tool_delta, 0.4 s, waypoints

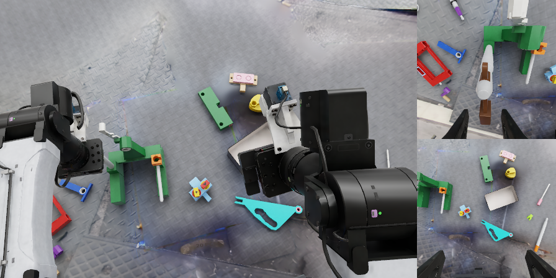R 109 459 146, -14 88 45, 96 1 28, 95. L -270 628 172, -6 100 2, 98 6 17, 40. Camera 875, 0 93 36, 100 0 0

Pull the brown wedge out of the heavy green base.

L501500506500500500499
